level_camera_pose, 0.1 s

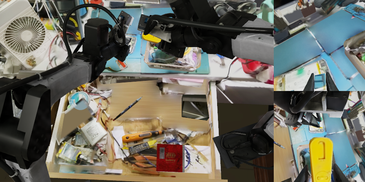R 19 550 381, -51 71 47, 30 -37 88, 41. L -97 640 449, 40 58 71, 82 13 -56, 18. Camera 700, -9 93 37, 100 9 0
R505637345449571547530463588041 L476660362540558571582513444018

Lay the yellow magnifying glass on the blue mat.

R513638359450565557549467581000 L481650360550558564569519430000
